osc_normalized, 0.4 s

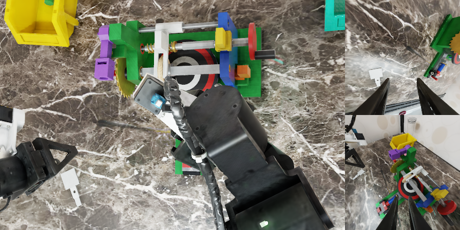R 351 -30 177, 46 68 -58, 83 -56 0, 22. L 263 217 89, 23 -31 -92, 42 -82 39, 55. Camera 299 -189 692, 7 32 -95, 3 -95 -32

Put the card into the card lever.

[0.000, 0.000, 0.000, 0.000, 0.000, 0.000, 0.53, -0.082, 0.077, -0.043, 0.168, 0.086, -0.040, -0.19]
